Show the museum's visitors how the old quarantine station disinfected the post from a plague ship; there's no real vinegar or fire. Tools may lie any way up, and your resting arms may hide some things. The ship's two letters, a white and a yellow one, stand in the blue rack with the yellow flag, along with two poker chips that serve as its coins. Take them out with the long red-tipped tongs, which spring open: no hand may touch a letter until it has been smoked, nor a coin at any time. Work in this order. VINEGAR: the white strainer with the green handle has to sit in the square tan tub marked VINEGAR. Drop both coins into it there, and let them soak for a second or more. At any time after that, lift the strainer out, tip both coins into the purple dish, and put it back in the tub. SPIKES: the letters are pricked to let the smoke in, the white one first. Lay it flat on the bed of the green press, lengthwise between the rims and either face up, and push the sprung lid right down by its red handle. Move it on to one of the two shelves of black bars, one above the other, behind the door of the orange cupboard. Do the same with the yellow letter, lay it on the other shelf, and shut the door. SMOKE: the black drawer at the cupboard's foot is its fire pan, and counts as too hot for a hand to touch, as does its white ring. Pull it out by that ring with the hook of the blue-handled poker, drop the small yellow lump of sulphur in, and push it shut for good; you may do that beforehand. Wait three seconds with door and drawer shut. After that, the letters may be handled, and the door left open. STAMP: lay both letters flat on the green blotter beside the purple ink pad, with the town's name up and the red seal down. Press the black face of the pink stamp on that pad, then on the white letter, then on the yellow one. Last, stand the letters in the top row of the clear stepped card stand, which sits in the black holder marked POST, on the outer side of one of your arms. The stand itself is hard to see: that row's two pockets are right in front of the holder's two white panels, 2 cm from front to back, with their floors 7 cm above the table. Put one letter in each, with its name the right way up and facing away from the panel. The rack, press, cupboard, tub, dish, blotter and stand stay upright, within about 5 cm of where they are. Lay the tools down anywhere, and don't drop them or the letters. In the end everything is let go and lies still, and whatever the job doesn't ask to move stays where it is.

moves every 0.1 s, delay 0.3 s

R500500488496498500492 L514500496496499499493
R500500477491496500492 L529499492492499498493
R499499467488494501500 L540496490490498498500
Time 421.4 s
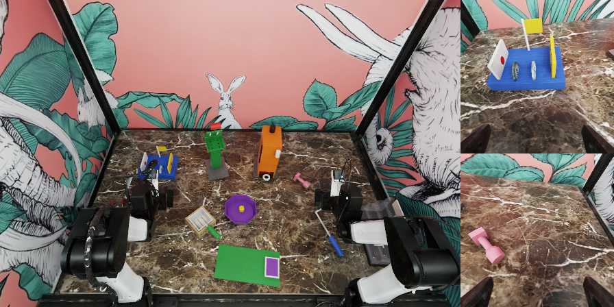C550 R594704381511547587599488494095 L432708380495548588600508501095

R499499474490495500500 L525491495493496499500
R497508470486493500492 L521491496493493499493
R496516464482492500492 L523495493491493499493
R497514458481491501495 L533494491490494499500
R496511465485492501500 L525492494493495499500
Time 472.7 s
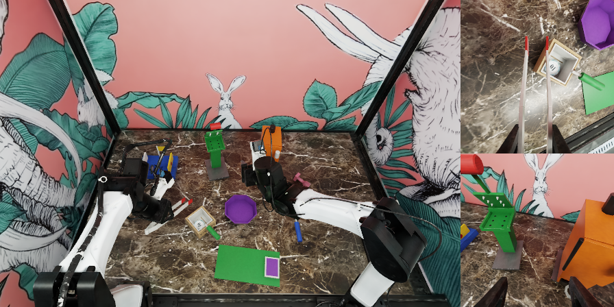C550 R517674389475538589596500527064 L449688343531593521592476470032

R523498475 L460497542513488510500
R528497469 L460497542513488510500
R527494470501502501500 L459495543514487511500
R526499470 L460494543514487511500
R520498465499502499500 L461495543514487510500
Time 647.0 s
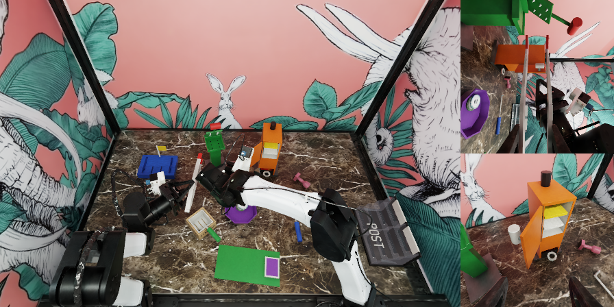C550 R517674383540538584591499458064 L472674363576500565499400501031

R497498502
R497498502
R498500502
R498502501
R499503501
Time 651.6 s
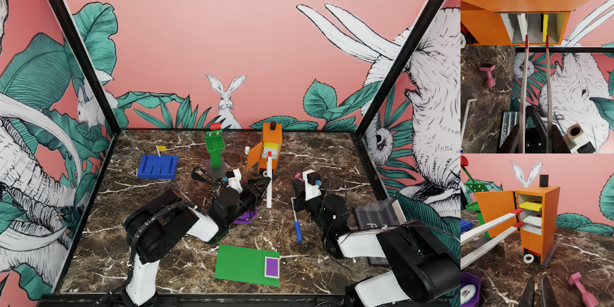C550 R554684376461514591592501539009 L533679371575501566501400501031

R500496499 L503499508
R501497500 L503498509
L503497507
L503498504
R502502500 L503499501
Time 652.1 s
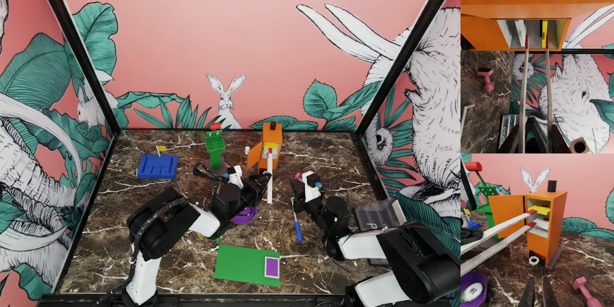C550 R552682374457511590590500543009 L534679374575501566500400501031

R501502500 L502499500
R501502500 L502498500
L502498500
L502498500
L501498500
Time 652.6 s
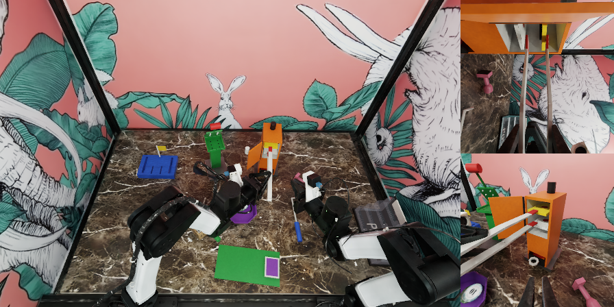C550 R553682374457510590590500543009 L534679376575501566500400501031

hold
hold
hold
hold
hold
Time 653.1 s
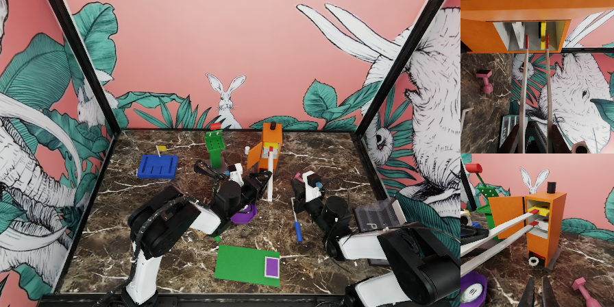C550 R553682374457510590590500543009 L535678376576501565501400500031

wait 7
L501497504
L501496506500499498500
L501497507
L501500507
L501501507
L501500508499500499500
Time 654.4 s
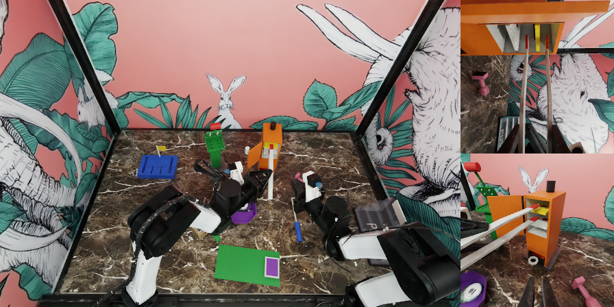C550 R553682374458511590590500543009 L535677377575499566500400499031

L501502506
L501506503
L501506500
L501506499
L501506499
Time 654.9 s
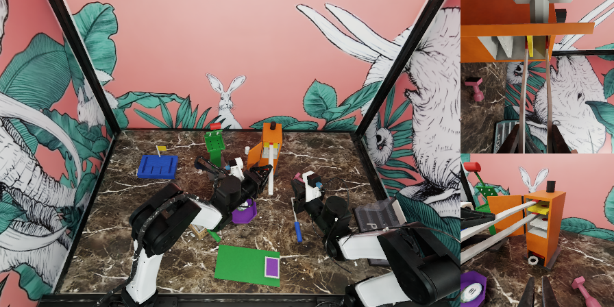C550 R553682374458511590590500543009 L535675380575497566498400497031

L501505499
L501505499
L500504500
L500504500
L500503500
hold
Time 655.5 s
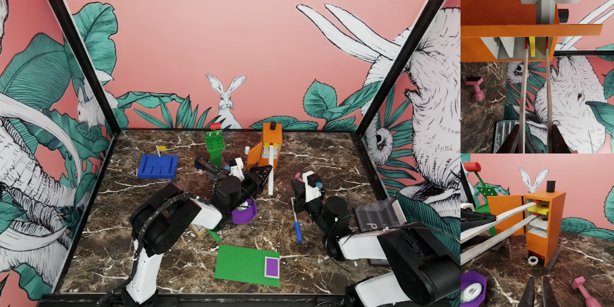C550 R553682374458511590590500543009 L535675380575498566498400499031

hold
hold
hold
R501501497498494496505 L500500500500500500477
R502503494496488491505 L500500500500500500477
R502504491495482487509 L500500500500500500487
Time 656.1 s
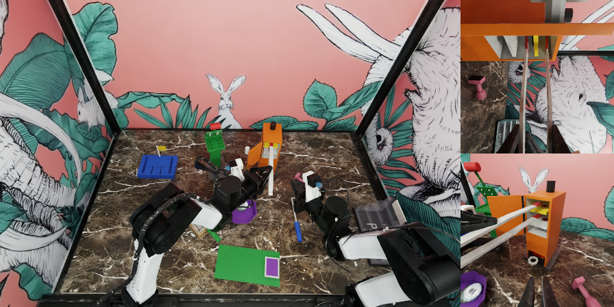C550 R553682374458511590590500543009 L535676380575498566498400500031

R497507488493477485506 L500499500500500500488
R492510487491473484509 L500499500501500500488
R490511486491472483506
R490512484490471483509
R490513481489471483506
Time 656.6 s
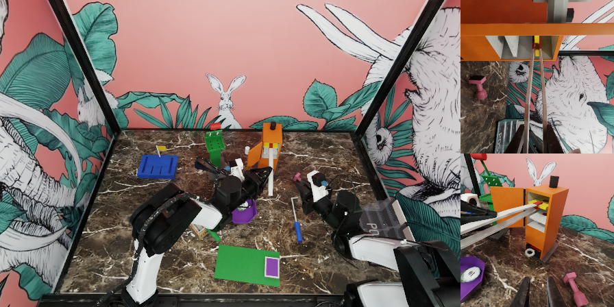C550 R557682373450519585585492552020 L535676380575499566499400500022

R492513480489471484509 L499489496
R493513478489471484506 L498480493502499498490
R495514476489472485508 L496480482503498498490
R496517475487472485506 L493480472503498497490
R497519473486472486509 L491482463503498498490
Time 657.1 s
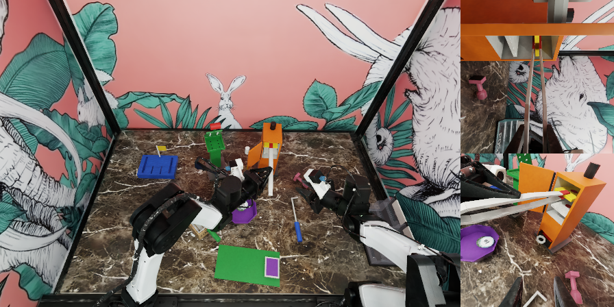C550 R557683370434539564562479576036 L535676380575499566499400500022

R498517472486472486506 L491483462503498497490
R498515470486473487508 L491481464504498496490
R498513469486473487506 L491482465504497496490
R499512468485474487509 L490483466504497496490
R501512469485475487506 L490483466504496496490
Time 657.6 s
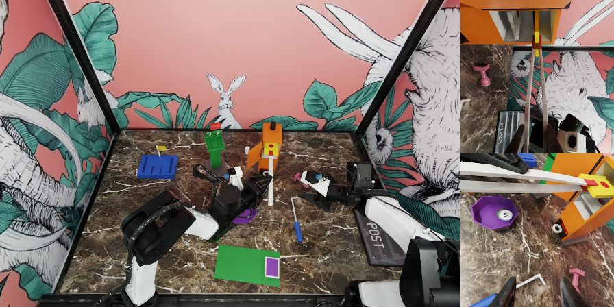C550 R559686367431560541533476591049 L534676368576501565500400501022

R503512468485475486509 L488484466503496497490
R504512468484475486506 L488485465502495498490
R503511468484477486509 L488483462502495499490
R502509469485478487506 L489482460501495501490
R501507470486482490500 L490486464500496502490
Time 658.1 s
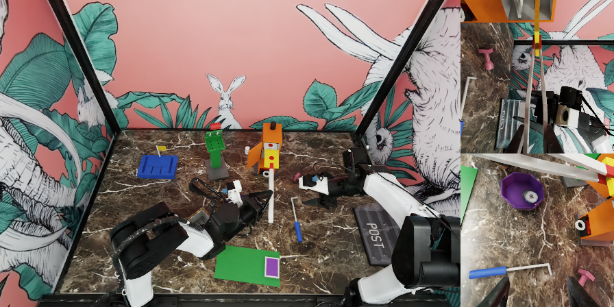C550 R560688363435573520506479598062 L533676355576501565500400501022

R503507471485481489506 L479492468497494505490
R504507471484480488506 L469501471495492508490
R502506474485484491500 L457510482493489510490
R501504476487489494500 L452516494492487511490
R500502478488494498500 L449525503491485513490
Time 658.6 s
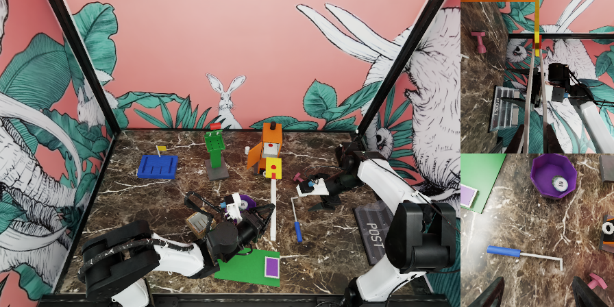C550 R562691358448585499478488597074 L530668338575500566500400501022

R498500481489496499500 L448530503490486514490
R497500483490497500500 L446532504489486515490
R497500484490498501500 L445531504489486514490
R497500485491499501500 L445533503489487515490
R498499488492499501500 L447536502489488516490
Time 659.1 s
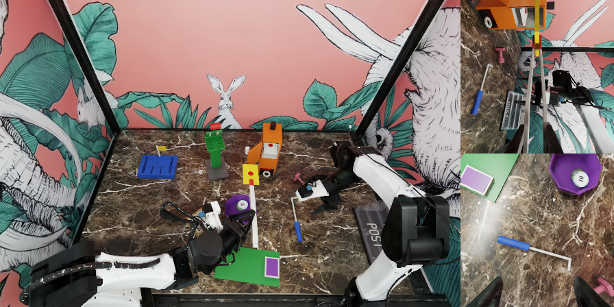C550 R563692356454588492470493595074 L513669336566511575507401509022

R498498491495500501500 L451536501489489516490
R498498494497500501500 L461534499490491514490
R498499496 L466530499491492513490
R498500498 L469527500492492511490
L471522501494492509490
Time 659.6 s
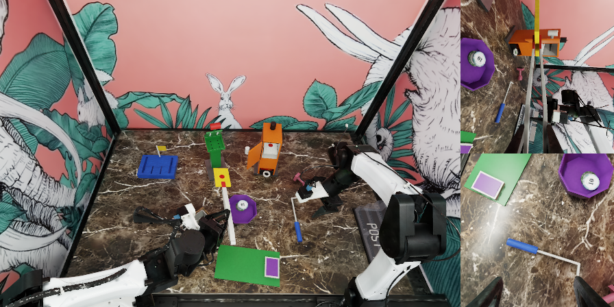C550 R563692353454588485468499595074 L498672337555523580514403518022

L475517501495493508490
L478515500496494507490
L480513501496494506490
L482510501497495505490
L483508501497495504490
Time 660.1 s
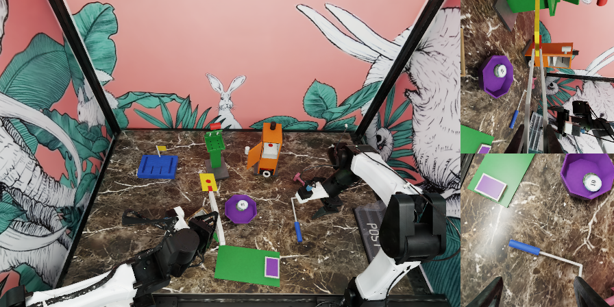C550 R562692352454587484468500595074 L489677338547533582520406526022

L484506500497495504490
L488505499498497503490
L491504500499497502490
L493502500
L494502500
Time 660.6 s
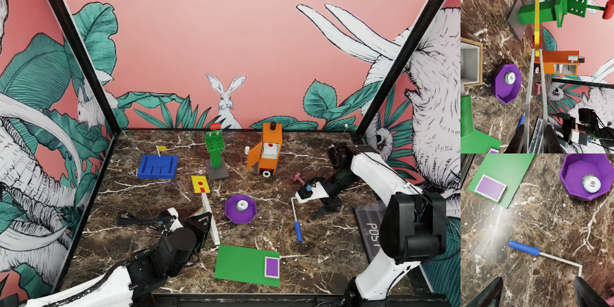C550 R562692352453587484468500595074 L485679338543536583522407529022

L494502500
L494502500
L495502500
L495502500
L496502501
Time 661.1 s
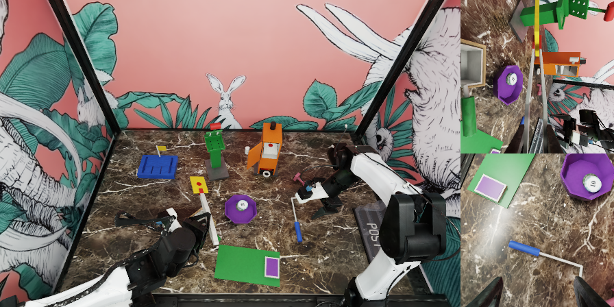C550 R562692352453587484468500595074 L484679338542537583522407530022

L498501500
hold
hold
hold
hold
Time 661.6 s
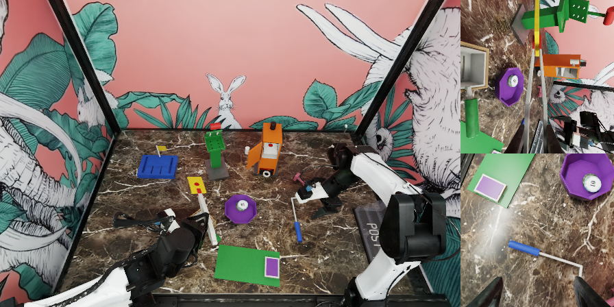C550 R562692352453587485468500595074 L483679338540537584522407530022

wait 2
L500501500508508519490
L500501500517516537490
L500501500524523553490
L501500500528527561490
L501500500530529565490
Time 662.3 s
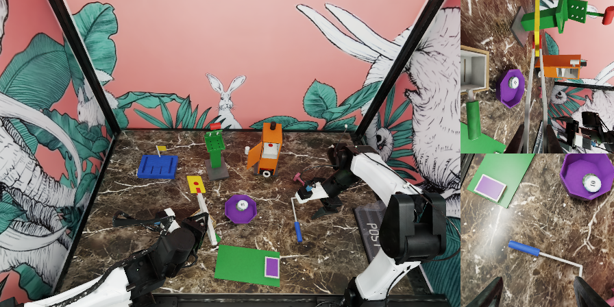C550 R562692352453587485469500595074 L483679338540537584534409524022

L502500500531529567490
L502499500532530568490
L502499500532530568490
L501498500532530568490
L501499500532530568490
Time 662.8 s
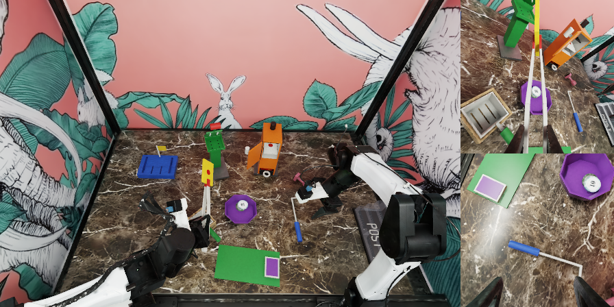C550 R562692352453587485469500595074 L483680338540538584584449483022

L501499500532530568490
L501498500532530568490
L502499500532530568490
L502498500532530567490
L502498500533530567490
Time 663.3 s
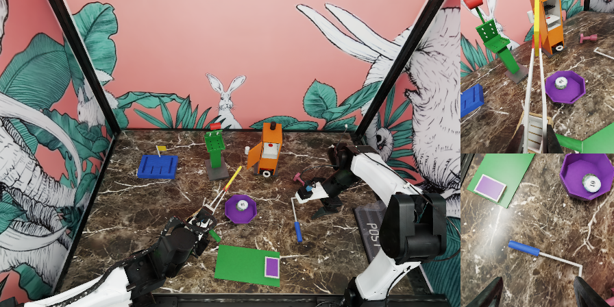C550 R562692352453587485469500595074 L482681338539539583578534448022

L502497500533530567490
R486496502500501500500 L502497500529526559490
R471493504501503501500 L501498500526523551490
R460489507502504502500 L501498500523521545490
R467489510503505502500 L502498500517516534490
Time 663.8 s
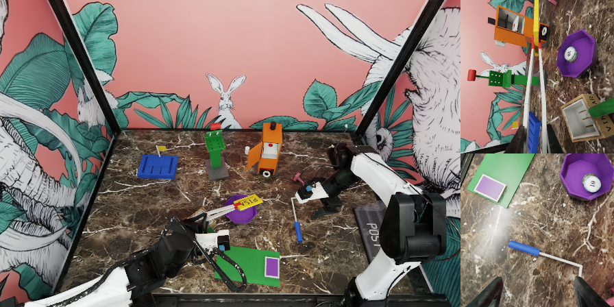C550 R562692352453587484469500595074 L481681338538539584496591459022

R466488511503505502500 L503498500511511521490
R463488512503505502500 L503499499506507511490
R455486512503504502500 L503499499503504505490
R468489512502504502500 L503499499502503502490
R468489513502504502500 L503499500
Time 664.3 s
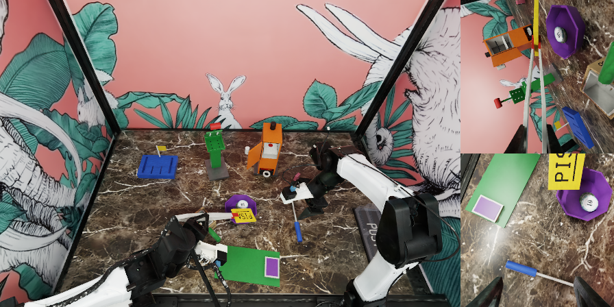C550 R549690351453587484469501595074 L480681339537539584455587480022

R465491513501503502500 L502499500
R456491513502502501500 L503499499
R452494512 L503499499
R458497513502503501500 L503499500
R465499515503503501500 L502499500
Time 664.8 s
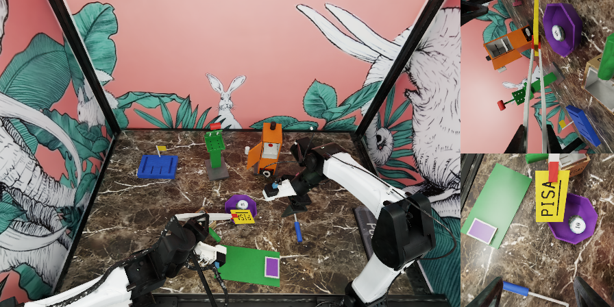C550 R533685351452587485469499595074 L480681339537539584451585483022

R471500516504503501500
R481500516504503501500
R487505514503502500500
R491509512502502499500
R491512510
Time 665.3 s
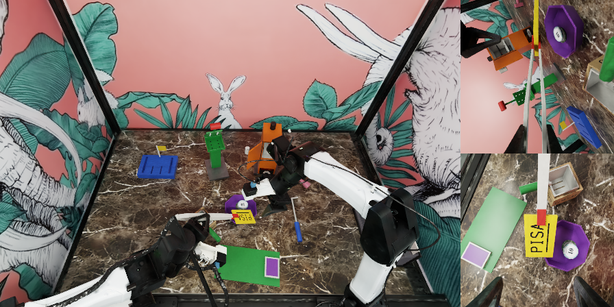C550 R520684350451586484468499595074 L481680339538538584452586483022

R492513508
R494514507502500499500
R495516505
R495516505501500498500
R495516505
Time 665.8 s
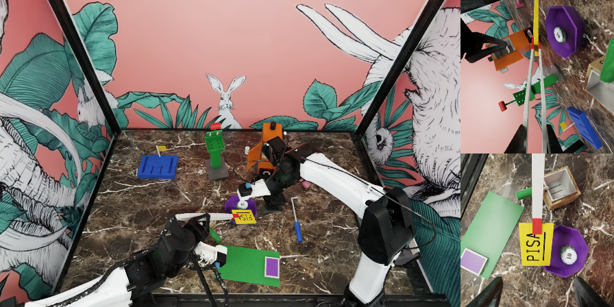C550 R517685350451586485469499595074 L481680339539538584452586483022

R496514507
R498512508
R498511508
R499511508
R499511508
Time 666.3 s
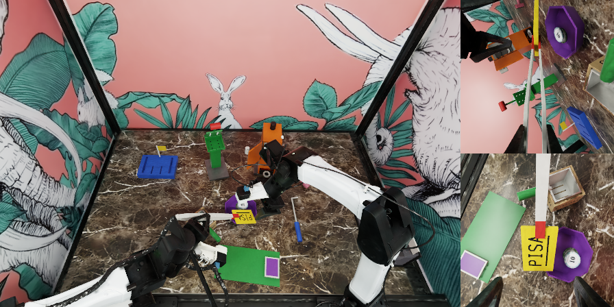C550 R516687349451586484468499595074 L481680339539538584452586483022

R499509506
R500505504
R500501502
hold
hold
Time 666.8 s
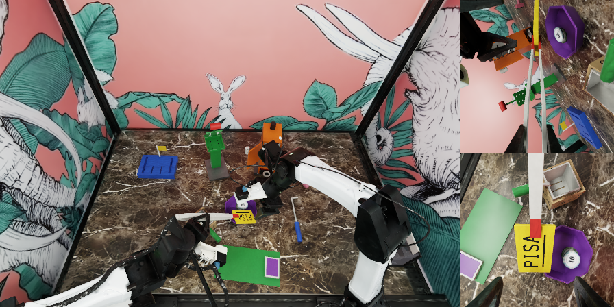C550 R516690350452587485469499595074 L481680339539538584452586483022

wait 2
R495506496498500501500
R491512493497500503500
R491511493497500503500
R489511495497500503500
R488509497498500504500
